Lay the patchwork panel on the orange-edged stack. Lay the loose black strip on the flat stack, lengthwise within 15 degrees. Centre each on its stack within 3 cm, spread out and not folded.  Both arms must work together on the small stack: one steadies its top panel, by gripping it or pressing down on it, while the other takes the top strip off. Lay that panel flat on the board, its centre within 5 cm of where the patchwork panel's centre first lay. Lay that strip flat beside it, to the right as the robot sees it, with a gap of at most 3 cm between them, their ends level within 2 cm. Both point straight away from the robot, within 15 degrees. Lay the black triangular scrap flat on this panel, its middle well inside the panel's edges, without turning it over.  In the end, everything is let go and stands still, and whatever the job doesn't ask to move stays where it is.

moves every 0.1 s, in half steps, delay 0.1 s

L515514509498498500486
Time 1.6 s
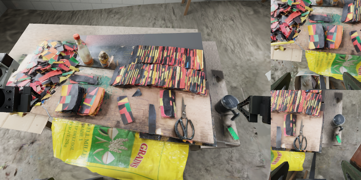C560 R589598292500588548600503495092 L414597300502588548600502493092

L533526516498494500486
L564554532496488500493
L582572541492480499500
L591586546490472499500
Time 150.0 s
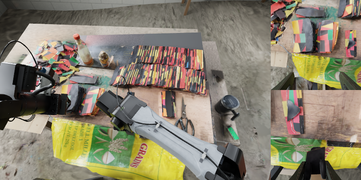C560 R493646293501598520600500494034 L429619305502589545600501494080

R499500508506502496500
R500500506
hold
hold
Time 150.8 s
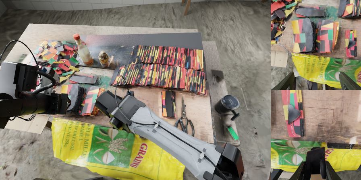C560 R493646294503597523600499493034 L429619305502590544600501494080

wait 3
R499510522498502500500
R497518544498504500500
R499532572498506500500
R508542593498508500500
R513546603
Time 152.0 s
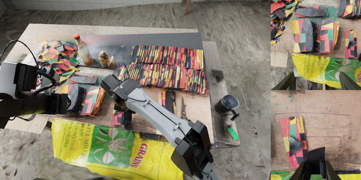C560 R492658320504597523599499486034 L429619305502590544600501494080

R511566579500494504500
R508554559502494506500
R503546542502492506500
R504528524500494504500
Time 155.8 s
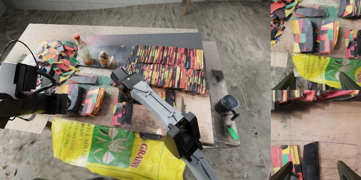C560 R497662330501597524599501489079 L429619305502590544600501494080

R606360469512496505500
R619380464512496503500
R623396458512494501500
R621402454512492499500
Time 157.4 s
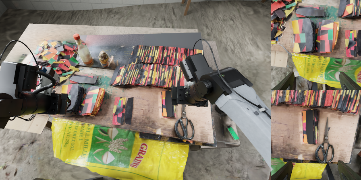C560 R549628313503595531600499494079 L429619305502590544600501494080

R500476494506500504500
R500484496
R500494498
hold
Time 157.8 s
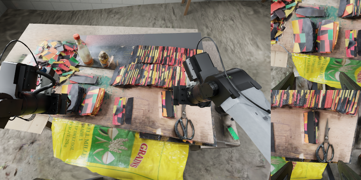C560 R549625312501594534600501494079 L429619305502590544600501494080

hold
hold
hold
hold
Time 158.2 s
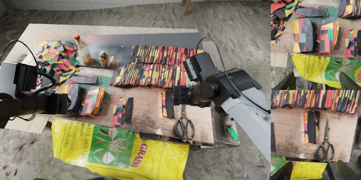C560 R549625312501594534600501494079 L429619305502590544600501494080

hold
hold
hold
hold
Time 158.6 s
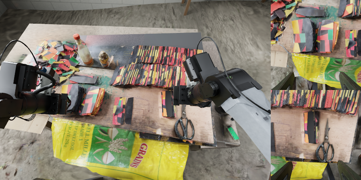C560 R549625312501594534600501494079 L429619305502590544600501494080

hold
hold
hold
hold
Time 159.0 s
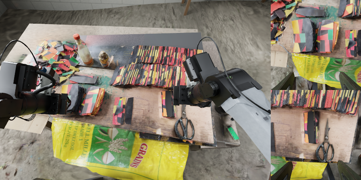C560 R549625312501594534600501494079 L429619305502590544600501494080

done
